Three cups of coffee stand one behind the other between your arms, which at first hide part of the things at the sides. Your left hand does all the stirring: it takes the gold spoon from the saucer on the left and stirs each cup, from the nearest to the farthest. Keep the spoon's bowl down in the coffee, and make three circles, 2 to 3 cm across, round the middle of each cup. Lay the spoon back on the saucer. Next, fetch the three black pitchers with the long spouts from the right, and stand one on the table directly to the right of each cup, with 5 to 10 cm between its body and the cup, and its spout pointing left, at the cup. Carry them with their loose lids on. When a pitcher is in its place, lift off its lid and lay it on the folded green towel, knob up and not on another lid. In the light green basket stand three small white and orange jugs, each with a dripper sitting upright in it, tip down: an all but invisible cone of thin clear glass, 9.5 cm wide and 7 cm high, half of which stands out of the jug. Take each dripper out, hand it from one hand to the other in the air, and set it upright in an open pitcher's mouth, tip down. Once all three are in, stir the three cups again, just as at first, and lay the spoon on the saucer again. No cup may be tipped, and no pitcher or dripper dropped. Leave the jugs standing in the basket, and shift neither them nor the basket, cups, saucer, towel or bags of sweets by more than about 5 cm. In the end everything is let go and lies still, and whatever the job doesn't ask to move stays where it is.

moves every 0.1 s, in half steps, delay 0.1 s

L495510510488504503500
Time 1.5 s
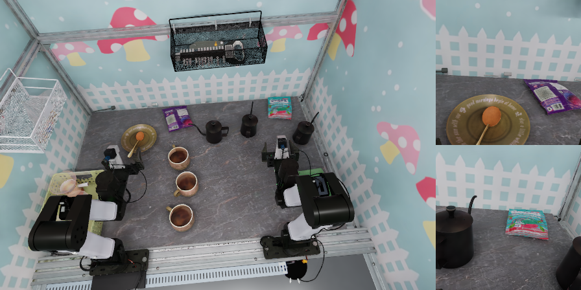C557 R557701386503508600599487498094 L409695374501505600600492500094

L489520519473508506500
L482526529461512509485
L484532531453516511485
L488550527443518512475
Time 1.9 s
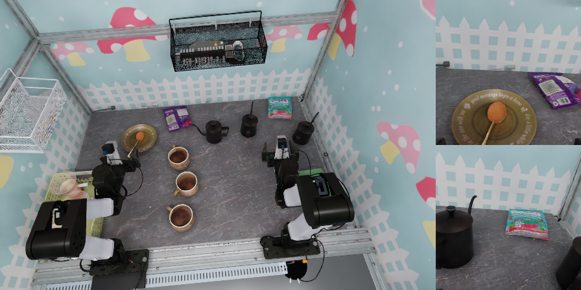C557 R557701386503508600599487498094 L406695377502514599600494499083

L490568521437520513483
L489570515435522513474
L487570513435522511483
L487574511433522511481
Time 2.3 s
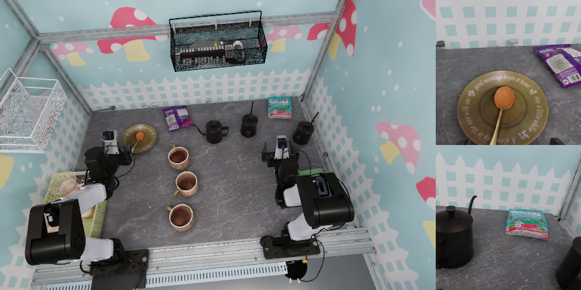C557 R557701386503508600599487498094 L401698384507541591600500492046

L490574505435520509490
L496562494449518506494
L497554490456516505500
L495546488462514505500
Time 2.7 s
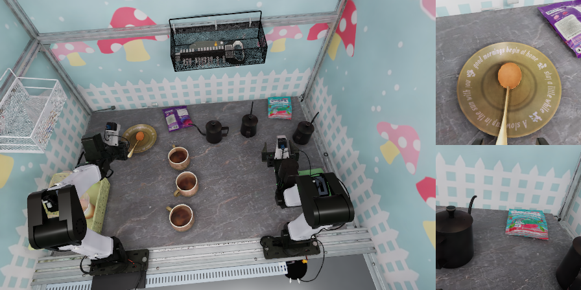C557 R557701386503508600599487498094 L399705387511562577599501485036

L492534497465512505500
L492526497472510504500
L496522494478508502500
L494522494478508502500
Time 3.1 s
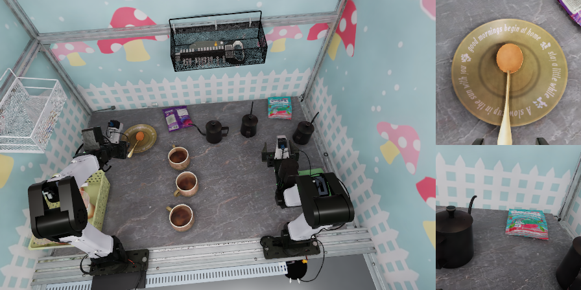C557 R557701386503508600599487498094 L398708388513572568598501481036

L492522497478508502500
L490520503478508504500
L492516497482506503500
L495514492488504501500
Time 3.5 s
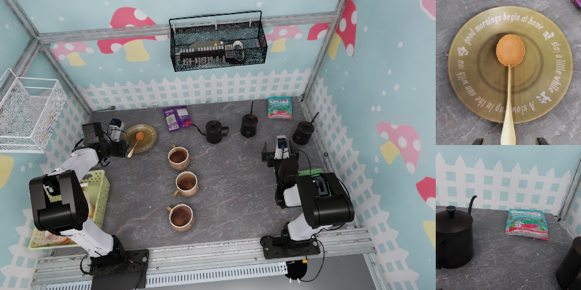C557 R557701386503508600599487498094 L397710389514578562598500478036

L497510490492502501500
L496508494494502502500
L496506496
L496504496
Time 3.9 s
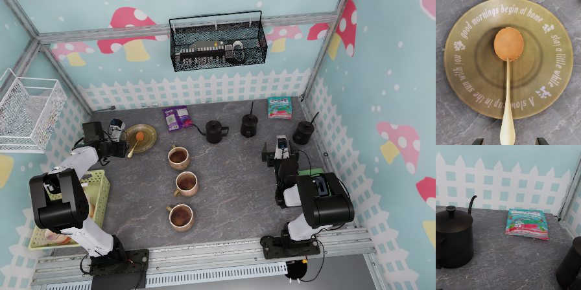C557 R557701386503508600599487498094 L397710388514579559597500477036

L494502498
L496502500
hold
hold
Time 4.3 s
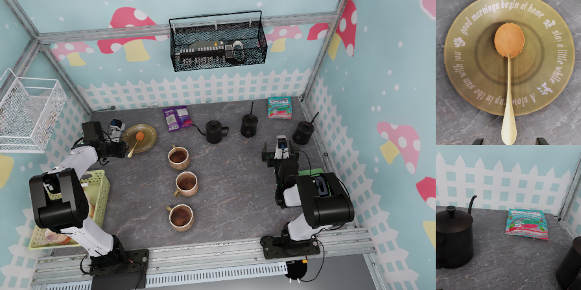C557 R557701386503508600599487498094 L397711388514580558597500477036

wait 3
L500514502
L500530502
L502558502
L502580500
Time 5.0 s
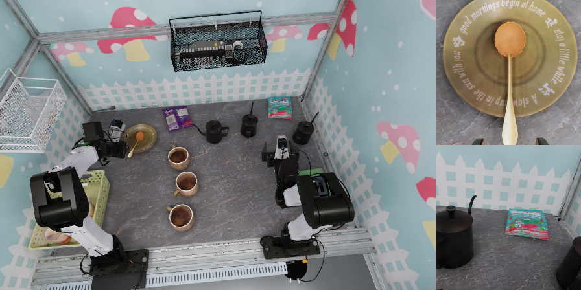C557 R557701386503508600599487498094 L396713388514580558597500477036

L502584498
L502572502
L502546506506500500500
L501532508508500501500
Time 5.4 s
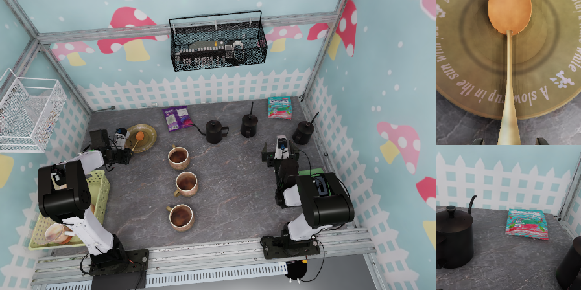C557 R557701386503508600599487498094 L396726388514582556597499477036

L502518504506500500500
L502512500
L504508496
L504508494
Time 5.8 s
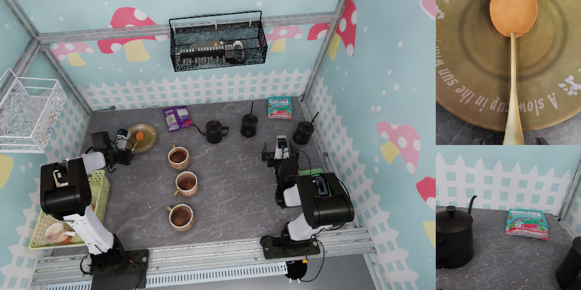C557 R557701386503508600599487498094 L396727389514580558597500477036

L505510492500500500490
L504508494500500500490
L504504496500500500495
hold
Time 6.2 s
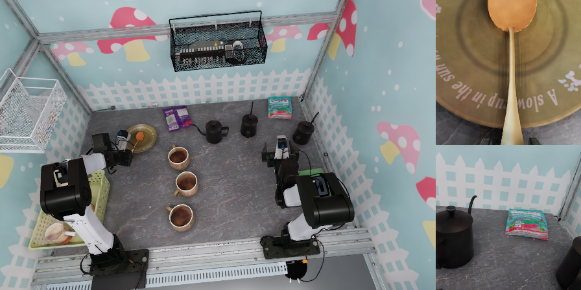C557 R557701386503508600599487498094 L396729388514580558597500477026

hold
hold
L500500500500500500491
L500500500500500500491
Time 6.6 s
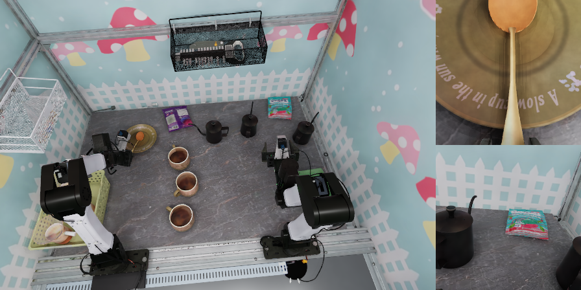C557 R557701386503508600599487498094 L396729388513580558597501477022

L500500500500500500495
hold
hold
hold
L500500500500500500482
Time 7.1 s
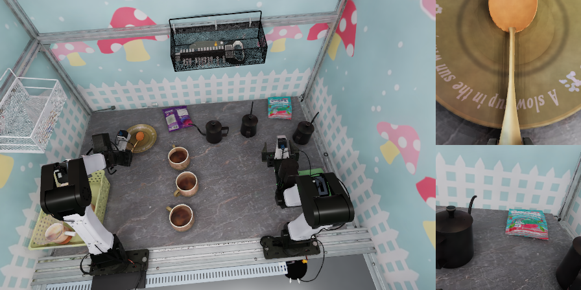C557 R557701386503508600599487498094 L396729388513580558597501477018

L500500500500500500482
L500500500500500500484
L500500500500500500484
L500500500500500500484
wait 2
L500484500
L500466500
L500448500
L500430500
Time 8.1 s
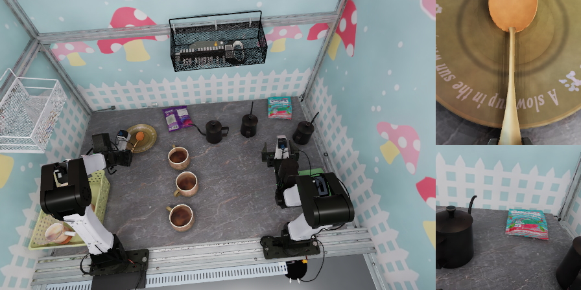C557 R557701386503508600599487498094 L396728388514581557597500477017

L500424504
L499426508
L498446506
L498462502
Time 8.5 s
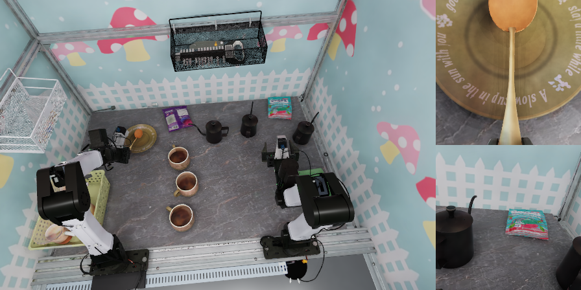C557 R557701386503508600599487498094 L396721388514581557597500477017

L500470504
L500468506
L499466510506500500490
L497466510508500501490
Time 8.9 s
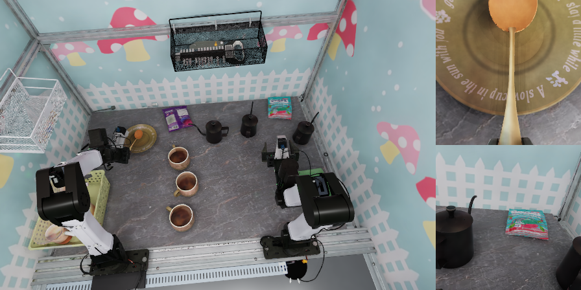C557 R557701386503508600599487498094 L397722387514582556597499477017

L499468510508500501490
L499476508506502500490
L502488506
hold
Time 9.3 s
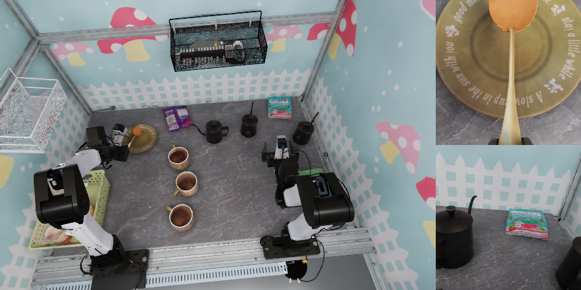C557 R557701386503508600599487498094 L396717388513580559597501477017

L502504498
L502506498
L502504498
L504504498
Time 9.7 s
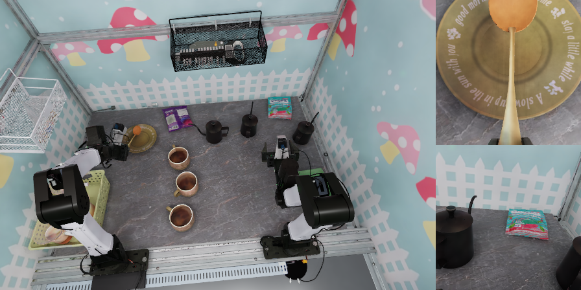C557 R557701386503508600599487498094 L396717388514580558597501477017

L502504498
L502504500
L502504500
L500504498
L500504498
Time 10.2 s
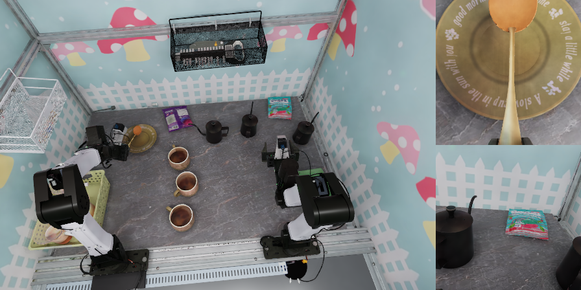C557 R557701386503508600599487498094 L397717388514580558597500476017

L505484492496496498490
L511464487492494495490
L527446466483486489490
L540428449477476482490
L553434432469470480490
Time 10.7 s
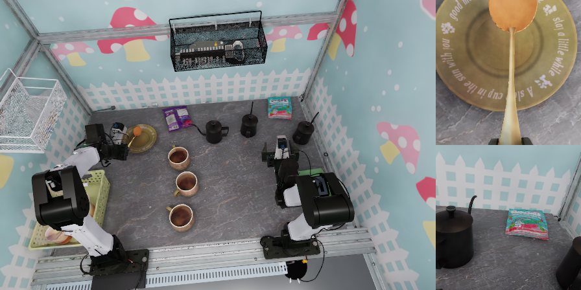C557 R557701386503508600599487498094 L400711385516582554598495479017

L554452420464466477490
L535480432467470481490
L531488430463468481490
L533482428463466481490
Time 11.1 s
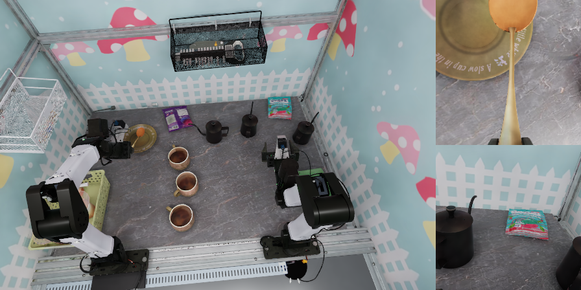C557 R557701386503508600599487498094 L408704378520587546598483489017

L528478444471472486490
L535470438471472486490
L537468433469468484490
L530476442473472486490
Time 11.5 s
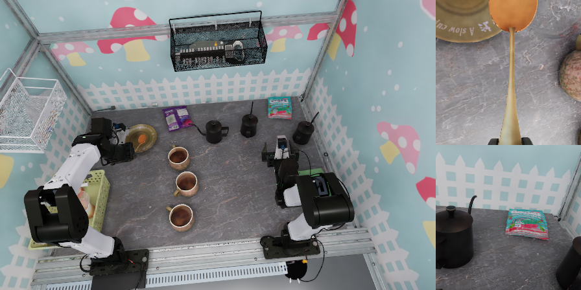C557 R557701386503508600599487498094 L414701369523591534596473505017

L535472436471472484490
L539470433467470481490
L534474442471474484490
L543472437469472482490
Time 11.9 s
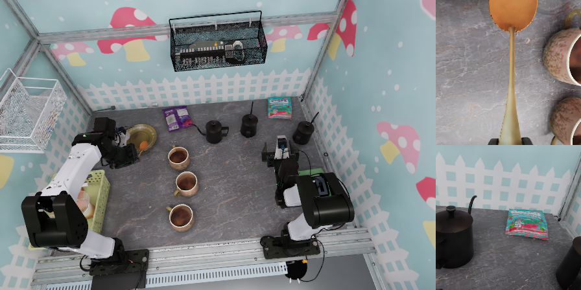C557 R557701386503508600599487498094 L419697363527593527593468517017

L545470429465470481490
L537476439471474484490
L539472435469472482490
L541470429465470481490
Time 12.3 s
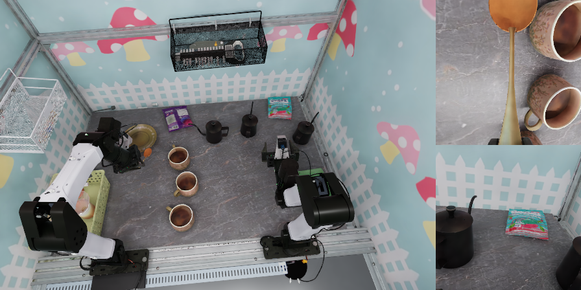C557 R557701386503508600599487498094 L427693355533593518587463532017

L537474441471476484490
L543472435469474482490
L545470429465470481490
L537476441469474486490
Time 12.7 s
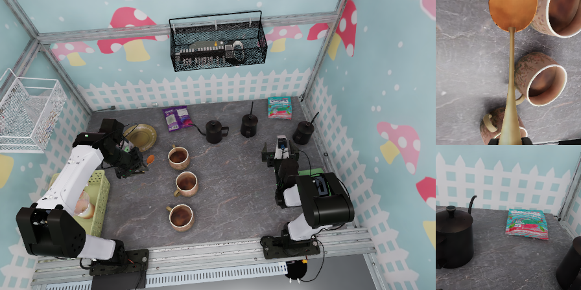C557 R557701386503508600599487498094 L433689348540591510579460546017

L539476433467474483490
L543474429463470481490
L535478440469476486490
L539478431463474483490
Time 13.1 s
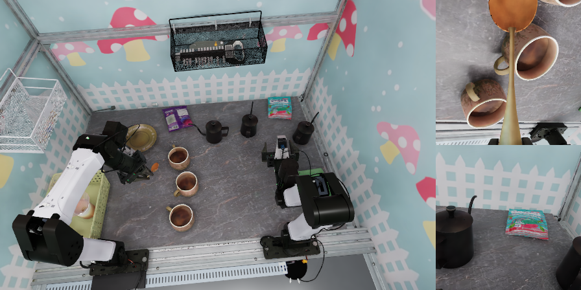C557 R557701386503508600599487498094 L440684340548588504571459557017

L542482425459470481490
L535488436465476485490
L539484429461474483490
L542484427457470483490
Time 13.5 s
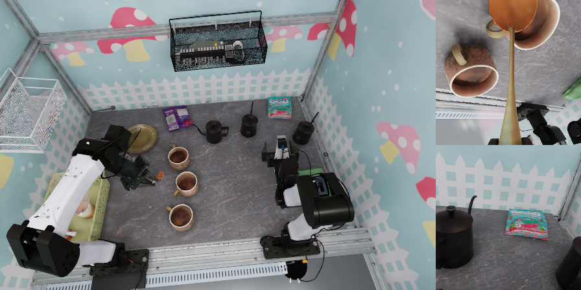C557 R557701386503508600599487498094 L446680334555583500561460568017

L533490436461476487490
L537486431459474485490
L541484429455470483490
L533490440461476485490
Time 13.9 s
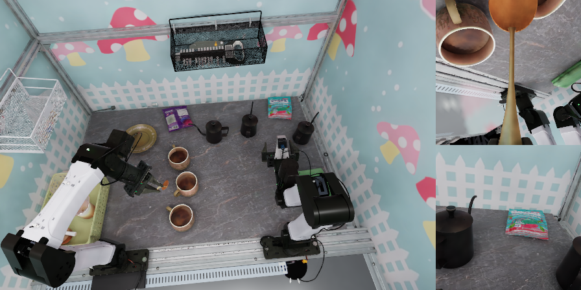C557 R557701386503508600599487498094 L452678325563578494550466579017

L537488439461472483490
L543492439457470481490
L545522435457472483490
L540542445461472483490
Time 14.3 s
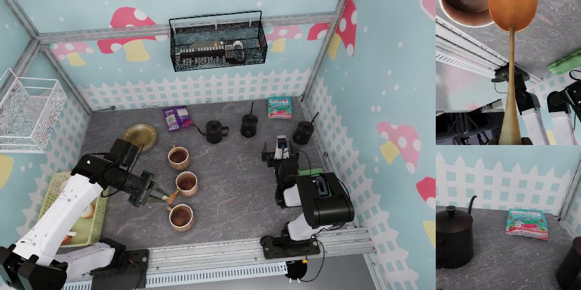C557 R557701386503508600599487498094 L458676316571570489539473588017

L526564472471478490490
L517566493480482495490
L512554507488488497490
L508546507492492497490
